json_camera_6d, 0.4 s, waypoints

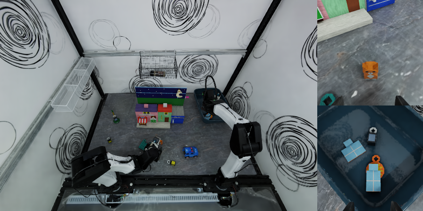R 375 26 932, 40 9 91, 79 47 -40, 40. L -11 274 857, 40 -23 89, 88 38 -30, 54. Camera 890, 0 -64 -77
{"right": {"position": [0.375, 0.026, 0.932], "rotation": [0.467, -0.877, -0.114, 0.788, 0.472, -0.396], "gripper": 0.040}, "left": {"position": [-0.011, 0.274, 0.857], "rotation": [0.266, -0.897, -0.353, 0.877, 0.377, -0.296], "gripper": 0.054}}

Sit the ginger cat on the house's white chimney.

{"right": {"position": [0.375, 0.025, 0.932], "rotation": [0.472, -0.873, -0.120, 0.783, 0.478, -0.398], "gripper": 0.040}, "left": {"position": [-0.009, 0.266, 0.853], "rotation": [0.240, -0.890, -0.388, 0.873, 0.373, -0.314], "gripper": 0.056}}
